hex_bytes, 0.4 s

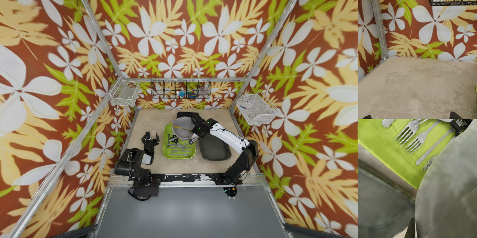R 139 718 419, -13 94 30, -76 -29 58, 8. L -254 782 456, -20 18 96, 98 1 20, 93. Camera 893, 0 78 63, 100 0 0

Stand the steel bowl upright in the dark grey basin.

7D15B17828E066CDA7FFF800800800800800800000
